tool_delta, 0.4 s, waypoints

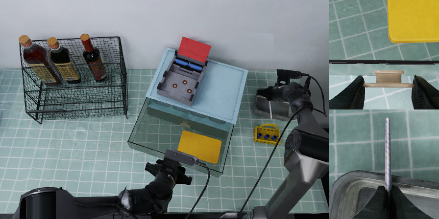R 435 874 486, 3 89 46, 100 1 -9, 4. L 35 813 183, 18 82 54, 95 0 -32, 39. Camera 937, 1 90 43, 100 -1 0

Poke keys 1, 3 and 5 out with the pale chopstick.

R527488446500501499496 L500499500500500500495
